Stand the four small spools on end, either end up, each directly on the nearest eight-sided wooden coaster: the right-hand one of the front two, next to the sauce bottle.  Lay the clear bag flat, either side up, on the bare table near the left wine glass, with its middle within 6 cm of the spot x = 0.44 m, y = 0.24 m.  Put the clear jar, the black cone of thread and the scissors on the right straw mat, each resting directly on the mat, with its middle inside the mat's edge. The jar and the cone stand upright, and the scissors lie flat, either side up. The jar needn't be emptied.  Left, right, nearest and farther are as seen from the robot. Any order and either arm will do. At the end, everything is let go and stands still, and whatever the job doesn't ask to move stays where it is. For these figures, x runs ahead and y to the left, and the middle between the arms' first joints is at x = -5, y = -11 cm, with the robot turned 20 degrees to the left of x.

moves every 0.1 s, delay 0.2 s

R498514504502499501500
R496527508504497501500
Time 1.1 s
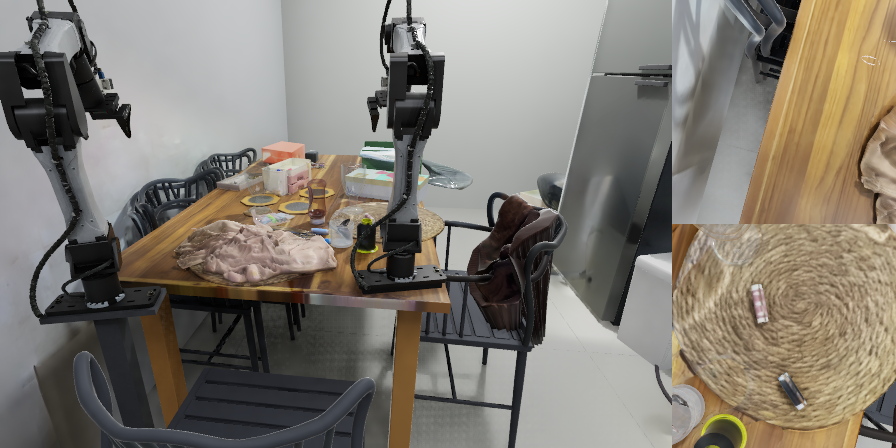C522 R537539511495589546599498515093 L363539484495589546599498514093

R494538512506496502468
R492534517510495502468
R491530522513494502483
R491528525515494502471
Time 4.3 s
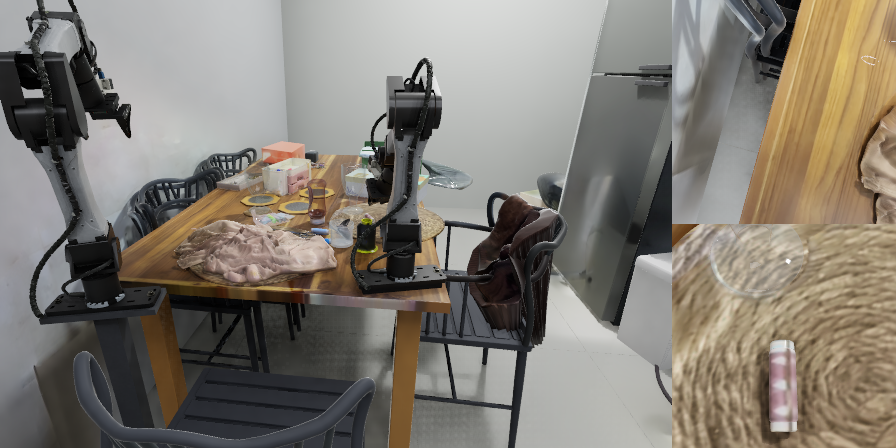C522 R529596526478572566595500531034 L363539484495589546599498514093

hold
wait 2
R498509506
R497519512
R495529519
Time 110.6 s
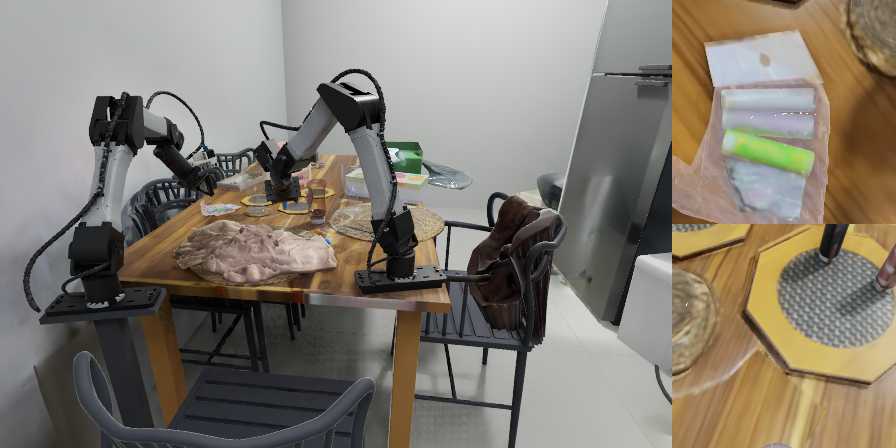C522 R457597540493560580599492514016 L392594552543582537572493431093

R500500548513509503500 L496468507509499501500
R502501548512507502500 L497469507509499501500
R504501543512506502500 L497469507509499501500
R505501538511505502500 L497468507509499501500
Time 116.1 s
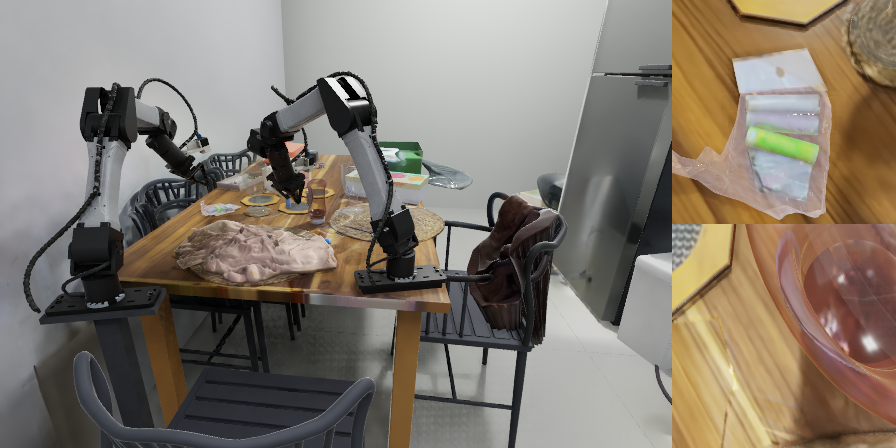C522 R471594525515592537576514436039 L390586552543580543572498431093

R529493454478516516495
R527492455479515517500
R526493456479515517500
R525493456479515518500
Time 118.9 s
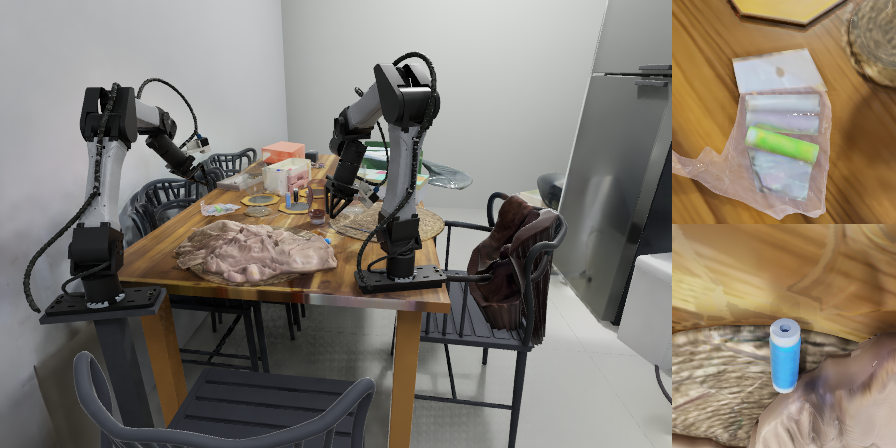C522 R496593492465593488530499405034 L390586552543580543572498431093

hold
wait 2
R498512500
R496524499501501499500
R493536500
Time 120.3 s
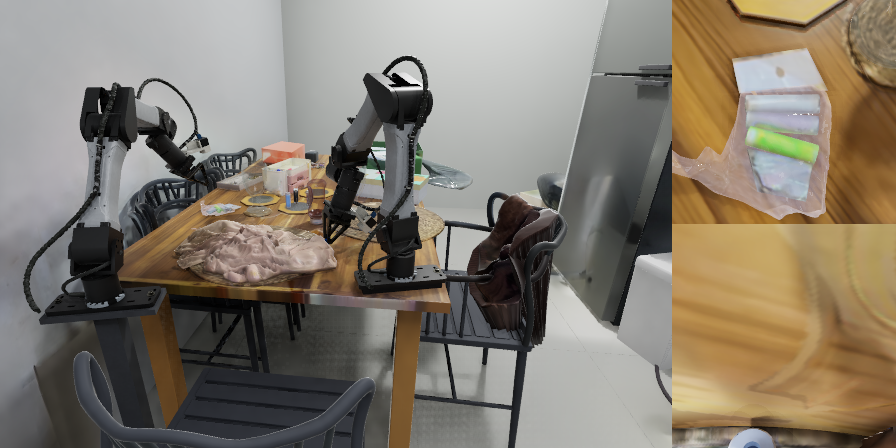C522 R494610489465593486529497404034 L390586552543580543572498431093

R497506505
R497504504501501499495
R497504503501501499495
R498504503501501499494
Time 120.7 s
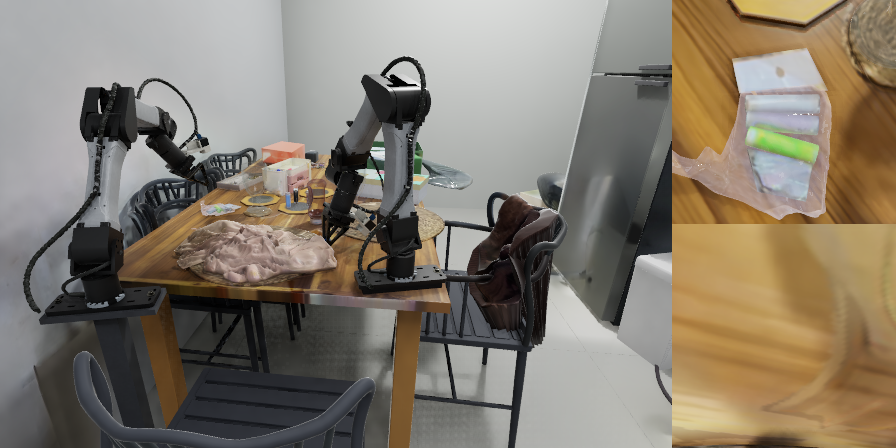C522 R494612490464592487529498404032 L390586552543580543572498431093

R498504503501501499494
R499504503500501499494
R500503501500501499494
R500501501500500499494
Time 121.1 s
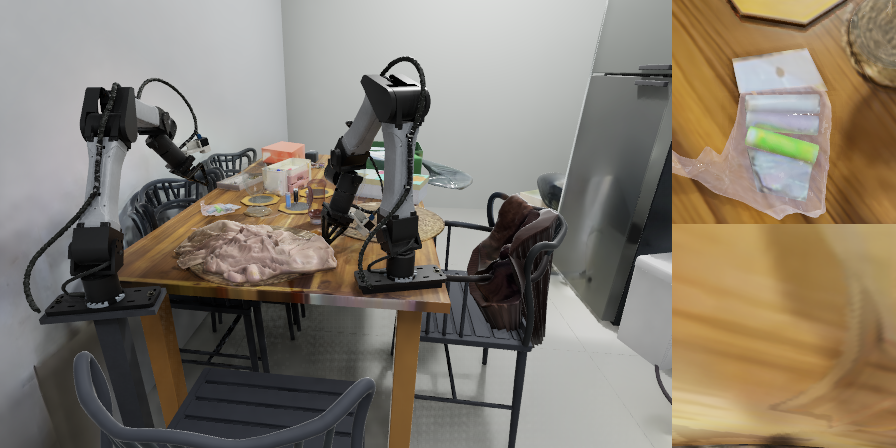C522 R493612490464592488529498404025 L390586552543580543572498431093

R500500501501500500494
R500499501501500500494
R500499501500500500494
R501499500500500500494
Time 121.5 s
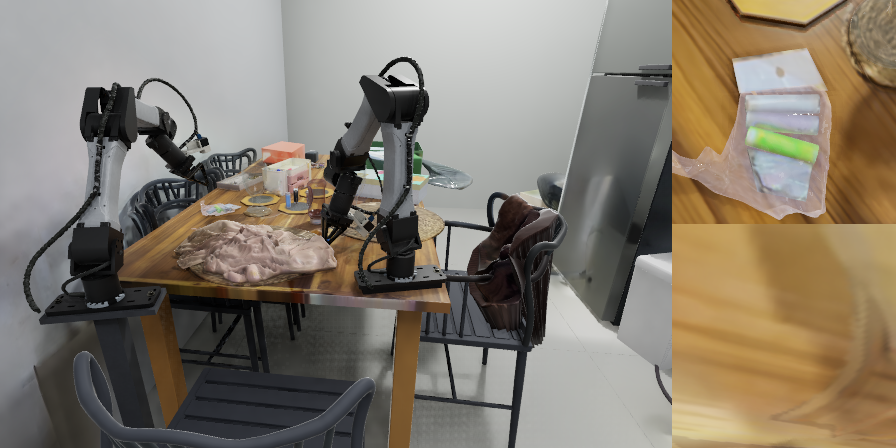C522 R493613490464593488528498404017 L390586552543580543572498431093

R500499500500500500495
R500499500500500500495
R501490506501499498507
R502481512502499497500
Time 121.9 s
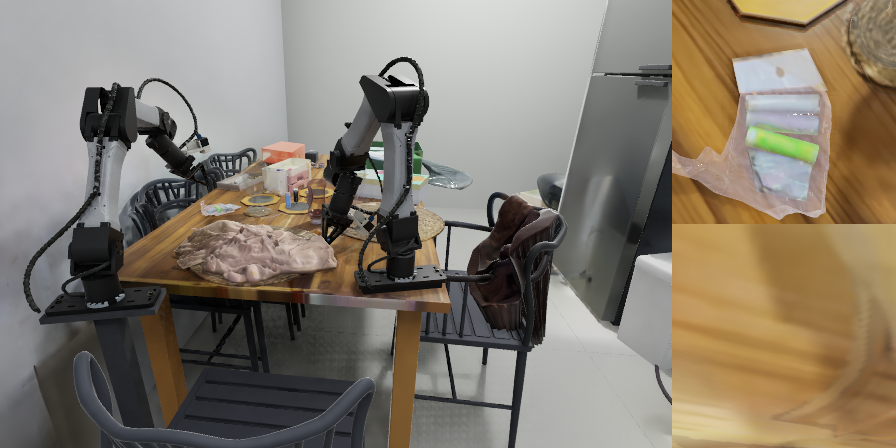C522 R493613490464593488528498404016 L390586552543580543572498431093

R500477516504497493500
R499477515506495490500
R501486507504496491500
R503494500501497493500
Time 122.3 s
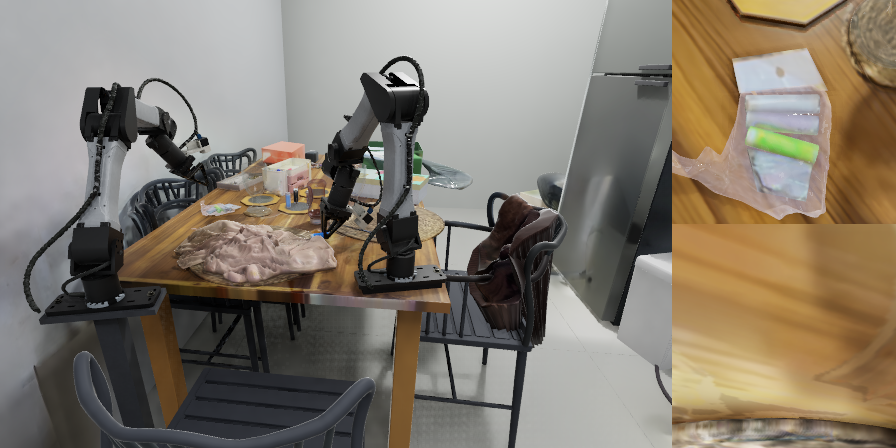C522 R492607495469595492529501404016 L390586552543580543572498431093

R506499498499499495500
R504498499
R501498500
R500497501
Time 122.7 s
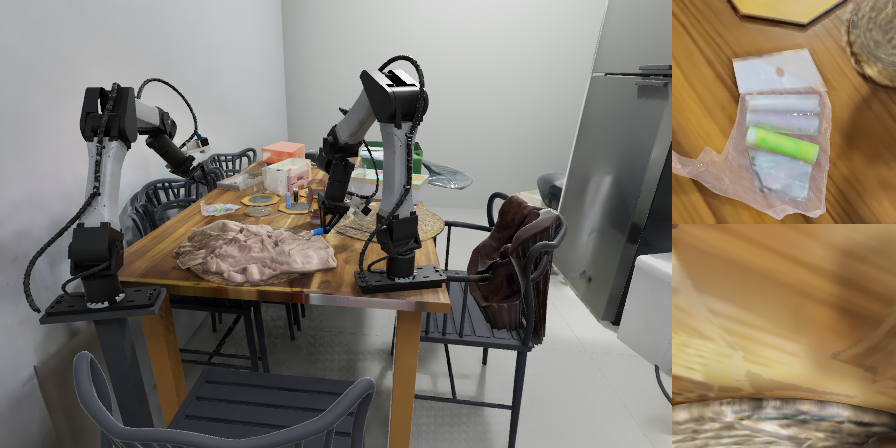C522 R493606495474596492531501405016 L390586552543580543572498431093

R499498501
hold
hold
hold
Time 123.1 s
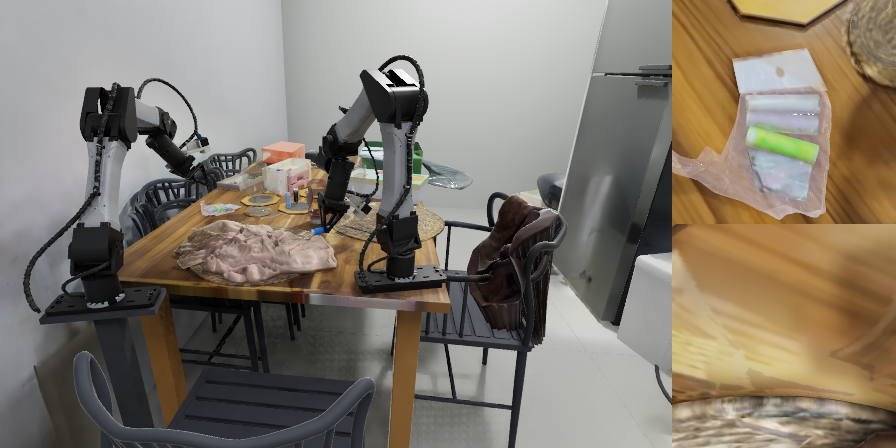C522 R493606495475596492531500405016 L390586552543580543572498431093

hold
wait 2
R497495504503498496500
R494491509506496492500
R490486515510494486500
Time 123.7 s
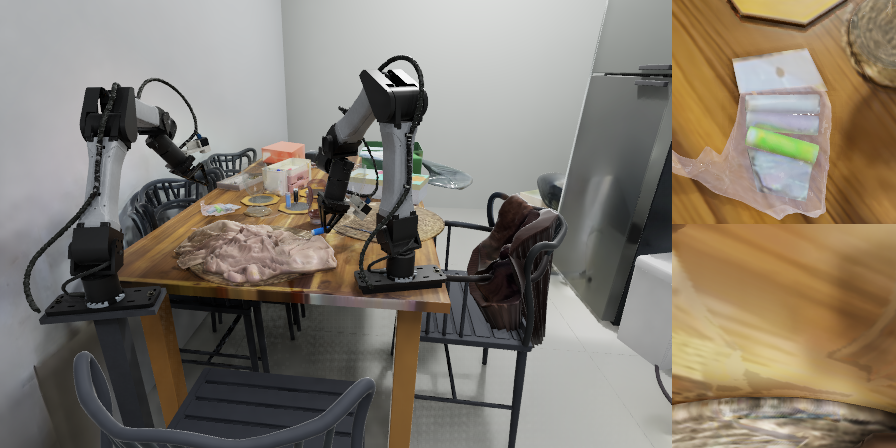C522 R493606495476597492532500405016 L390586552543580543572498431093

R490485518512495482500
R491487520513495478500
R493488521513496477500
R494490524514496476500
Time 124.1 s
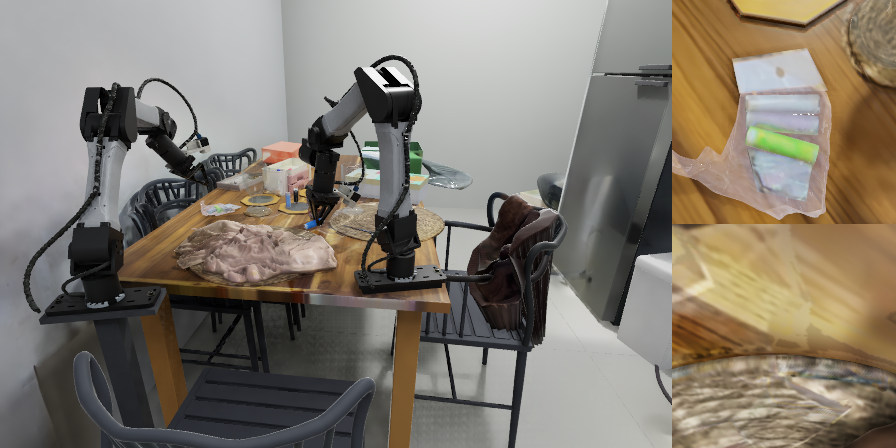C522 R486601500487599500542506409016 L390586552543580543572498431093

R494490525515496476500
R493491527516496476500
R493492528517496476500
R493493531518495476500
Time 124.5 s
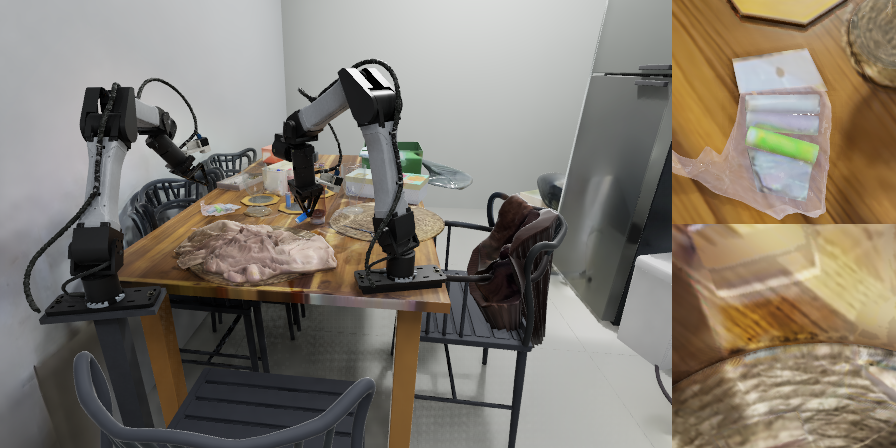C522 R479597508509598516553509416016 L390586552543580543572498431093

R494493533519495476500
R493493537519494476500
R493493539519493477500
R494494543520492477500
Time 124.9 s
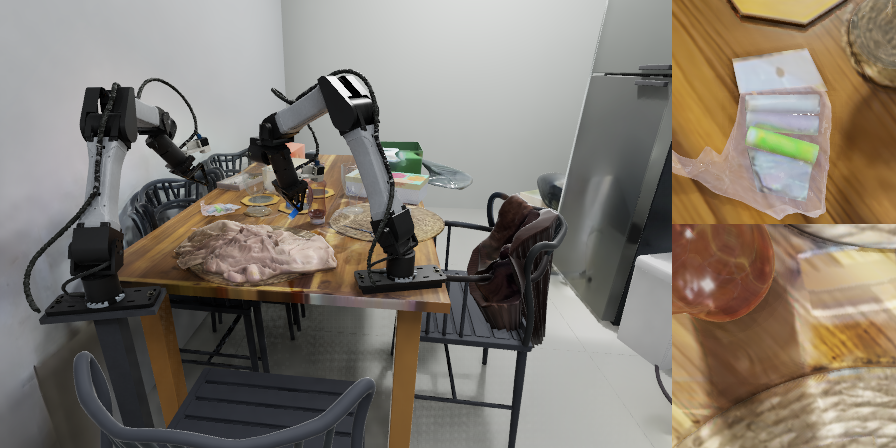C522 R472596518527591533561510422016 L390586552543580543572498431093

R495495544520491477500
R496495547519490477500
R496495550519489478500
R499494540515492483500
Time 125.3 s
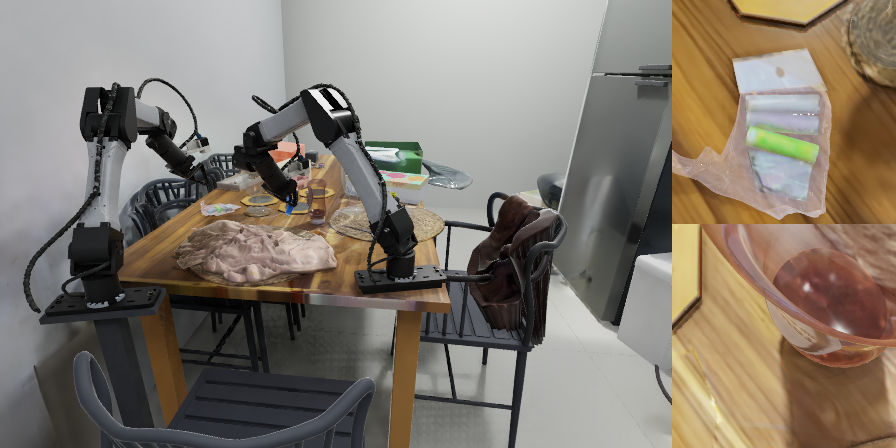C522 R468597528538579548569510429016 L390586552543580543572498431093

R502494542515492484500
R503494547516492485500
R504495547515493487500
R508497550515494487500
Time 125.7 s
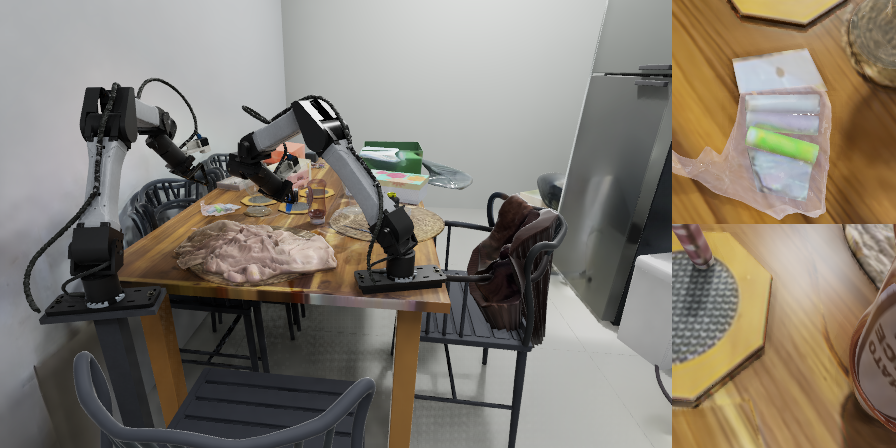C522 R465597539544566561578505438016 L390586552543580543572498431093

R511497550515493487500
R512498548514494487500
R511500538512495489500
R509501532511496491500
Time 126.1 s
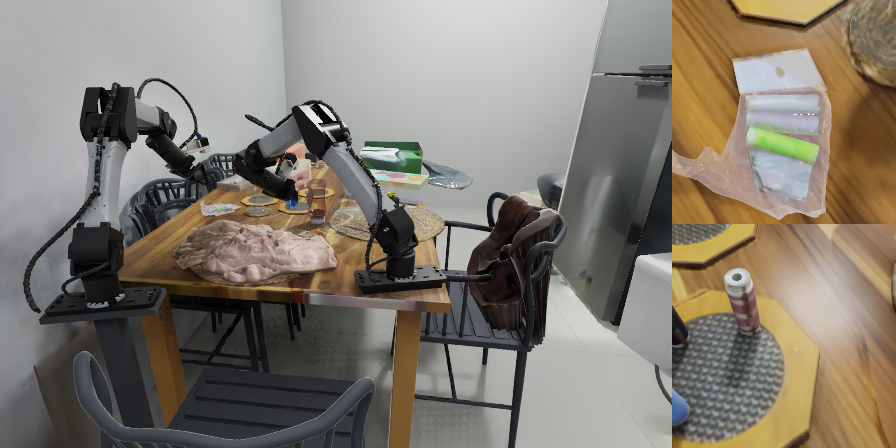C522 R468598553546552572584500446016 L390586552543580543572498431093

R508505525510497493500
R509507522509498494500
R509506519508500496500
R508507514507501497500
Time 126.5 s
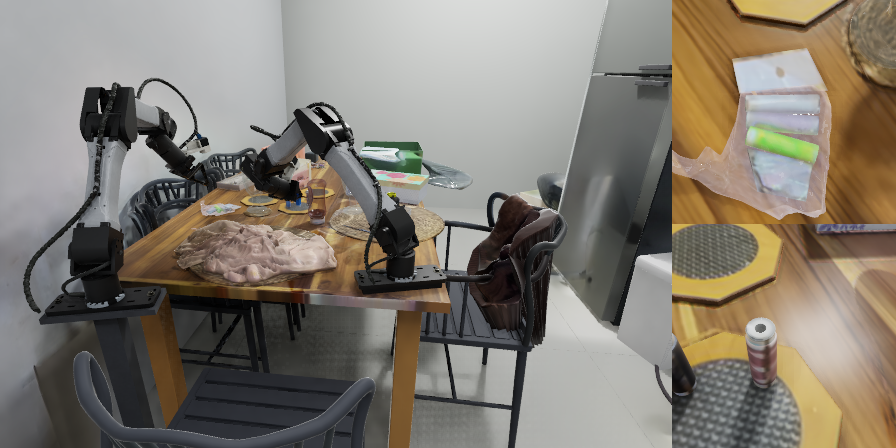C522 R470600560545544578587496452016 L390586552543580543572498431093

R507507509506502499500
R506509506505502499500
R507510504504502500500
R507511504504503500500
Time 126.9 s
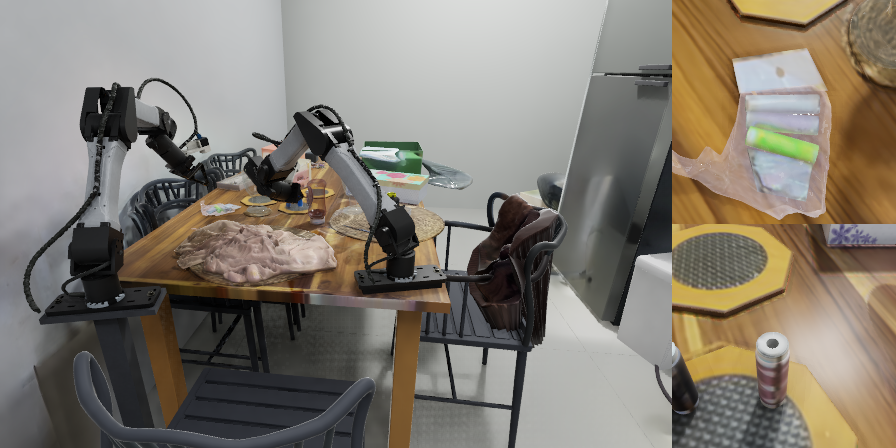C522 R470601562545541579588496453016 L390586552543580543572498431093

R507511503503503500500
R507509504503503500500
R507505504504503501500
R506504503503503501500
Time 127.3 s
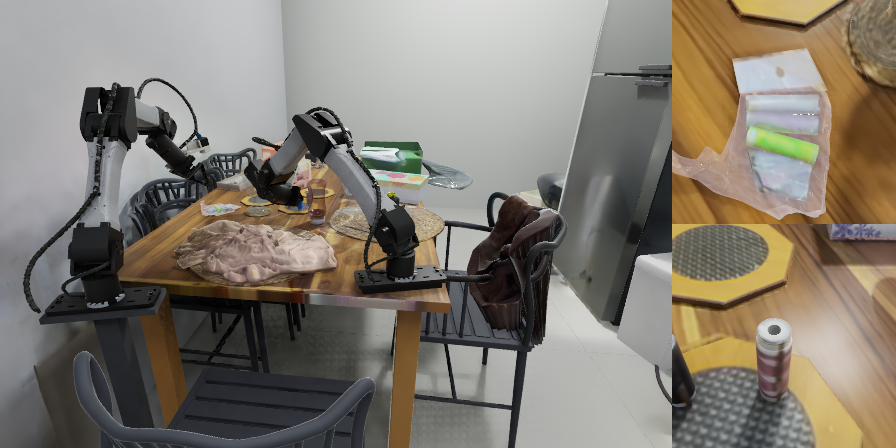C522 R470604563545541580588495453016 L390586552543580543572498431093

R507504503503503501500
R507504503503503501528
R507504503503503501528
R507504503503502500516
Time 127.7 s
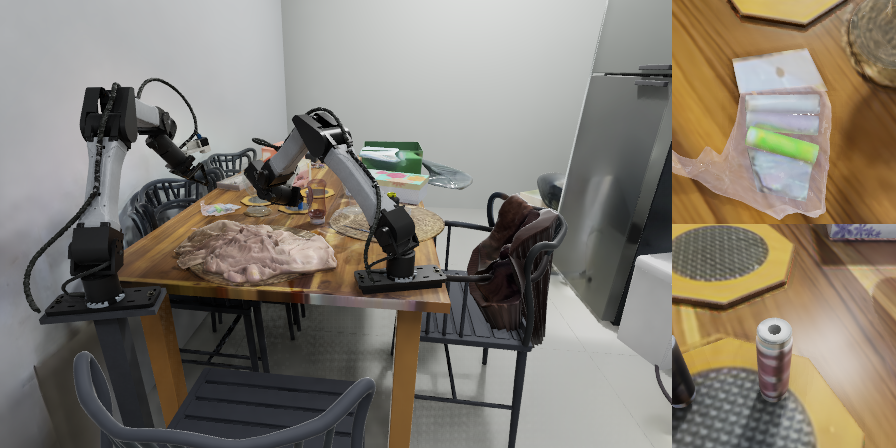C522 R470604563545540580588495453021 L390586552543580543572498431093

R506503502
R503501501
hold
R499498500
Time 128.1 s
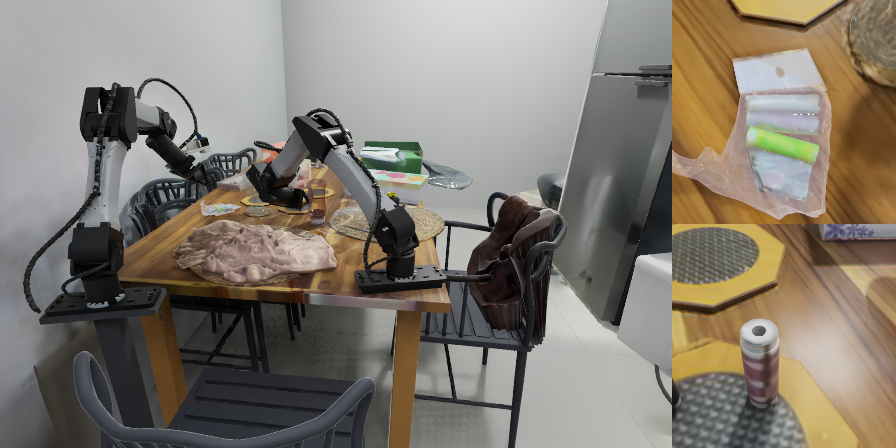C522 R472606563547539580587497451043 L390586552543580543572498431093

hold
hold
hold
R498490497
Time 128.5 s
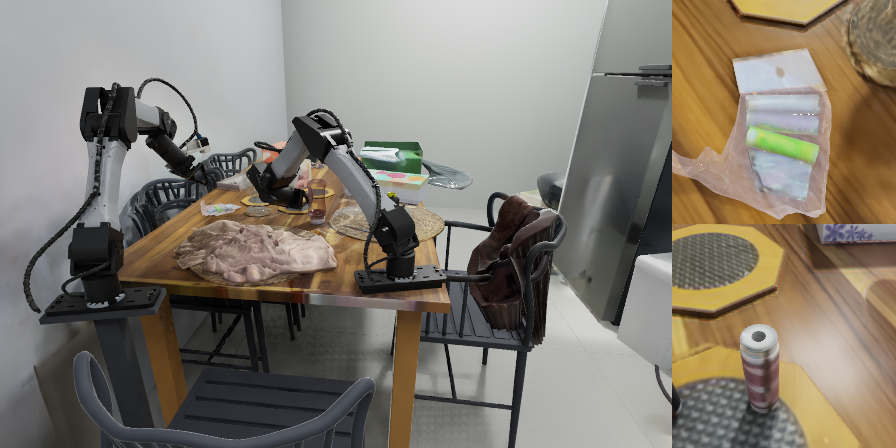C522 R472605564547538580587497451043 L390586552543580543572498431093

R497480495
R496469492499500500500
R495458490499500502500
R487451484498500505500
R481448478498500507500
R476449467495500509500
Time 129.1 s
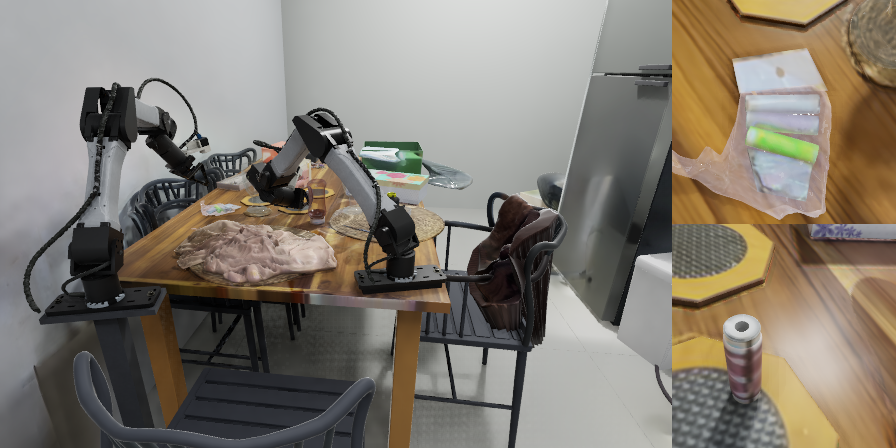C522 R473604561548540578586492450043 L390586552543580543572498431093

R476455456491500509500
R483465461490500508500
R492473469492501506500
R500480478493502505500
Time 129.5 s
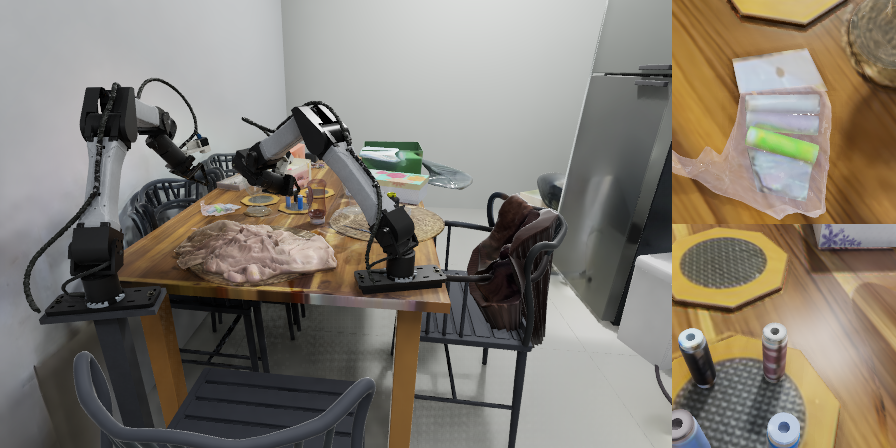C522 R464592554545545577587495451043 L390586552543580543572498431093

R501482484495502504500
R499480487496501505500
R497480488497500505500
R495481487497500506500
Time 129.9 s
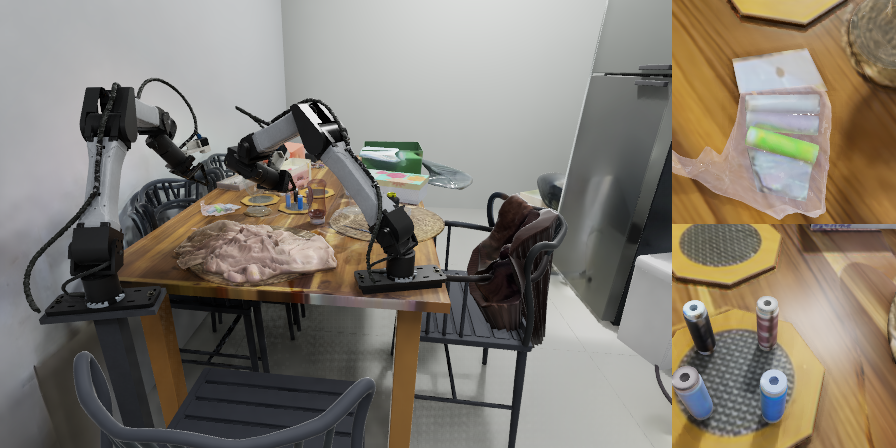C522 R463589548546550574587494450043 L390586552543580543572498431093

R494481489498500506500
R494480491499500506500
R496482493499500505500
R497484494499500504500
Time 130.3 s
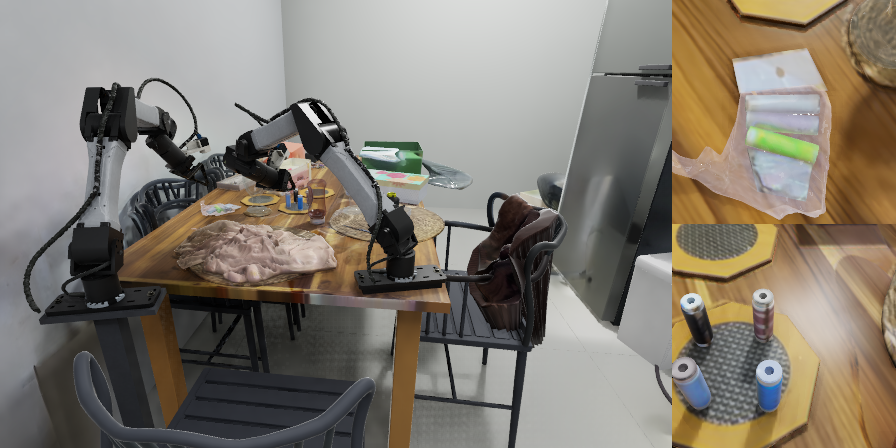C522 R463589547546551573586494450043 L390586552543580543572498431093

R497484495499499504500
R496485495499499505500
R497486495500499504500
R498487497500500504500
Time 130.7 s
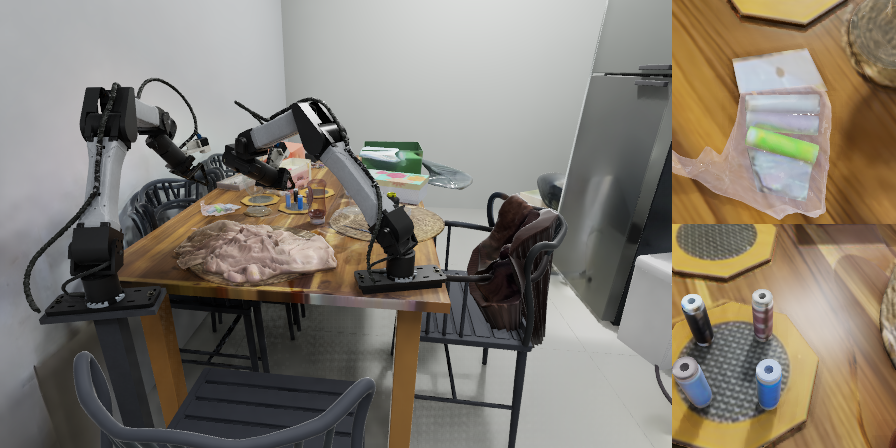C522 R462588546545552572586494450043 L390586552543580543572498431093

R498491499
R500497500
R501502500
R502503500
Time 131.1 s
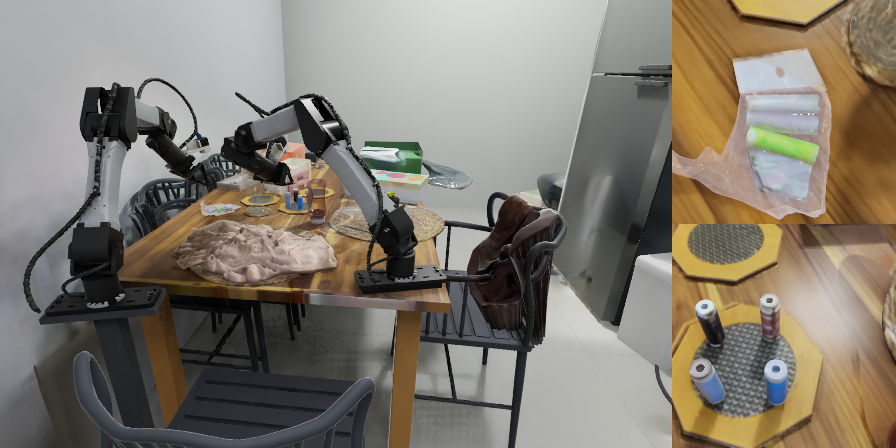C522 R461584545543554573587498450043 L390586552543580543572498431093

R501503500
R501503500
R501503500
R501503500
R501503500
R501503500
R501503500
R501503500
R501502500
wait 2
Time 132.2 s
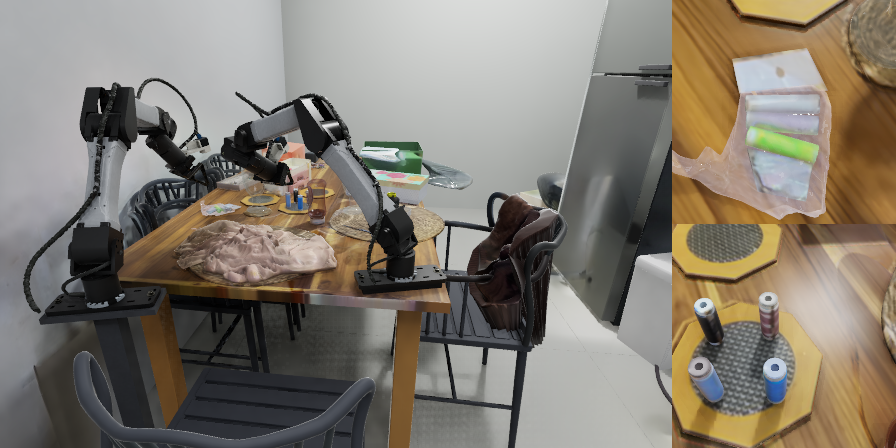C522 R461584545543554572587498450043 L390586552543580543572498431093

hold
hold
hold
hold
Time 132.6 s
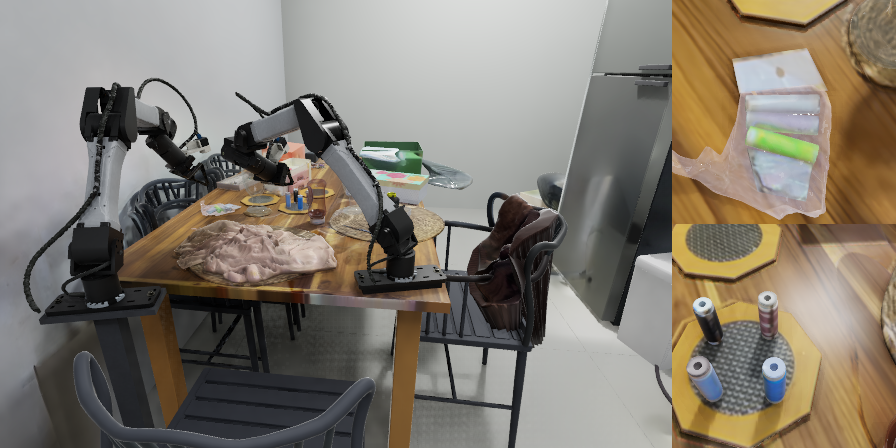C522 R461584545543554572587498450043 L390586552543580543572498431093

hold
hold
